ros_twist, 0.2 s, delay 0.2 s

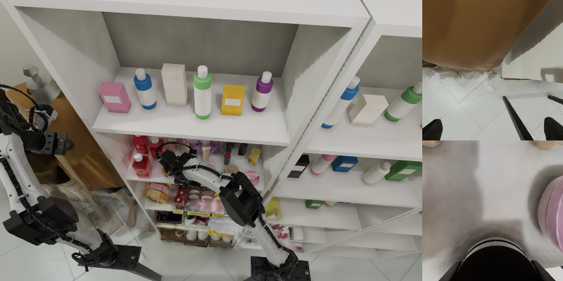R 320 49 384, 31 -10 -95, -11 -99 7, 61. L 278 477 662, 47 -2 -88, -1 -100 2, 94. Camera -110 -46 1315, 57 2 -82, 7 -100 2

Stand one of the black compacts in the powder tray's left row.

right_twist: {linear: {x: -0.019, y: -0.002, z: -0.020}, angular: {x: 0.02, y: 0.11, z: 0.06}}
right_gripper: {position: 0.058}
left_twist: {linear: {x: 0.000, y: 0.000, z: 0.000}, angular: {x: 0.00, y: 0.00, z: 0.00}}
left_gripper: {position: 0.094}
